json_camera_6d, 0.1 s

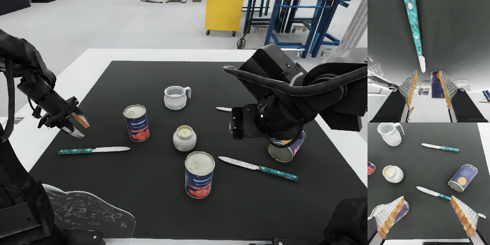R 170 17 463, 2 23 97, 100 0 -2, 90. L -320 21 608, 44 67 60, -7 -63 77, 43. Camera 491, 0 -76 -65
{"right": {"position": [0.170, 0.017, 0.463], "rotation": [0.005, -0.974, 0.227, 1.000, 0.001, -0.017], "gripper": 0.090}, "left": {"position": [-0.320, 0.021, 0.608], "rotation": [-0.897, 0.378, 0.228, -0.072, -0.634, 0.770], "gripper": 0.043}}

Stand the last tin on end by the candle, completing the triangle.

{"right": {"position": [0.240, 0.016, 0.503], "rotation": [0.335, -0.940, 0.064, 0.898, 0.298, -0.323], "gripper": 0.090}, "left": {"position": [-0.356, 0.044, 0.593], "rotation": [-0.914, 0.334, 0.231, -0.042, -0.644, 0.764], "gripper": 0.042}}
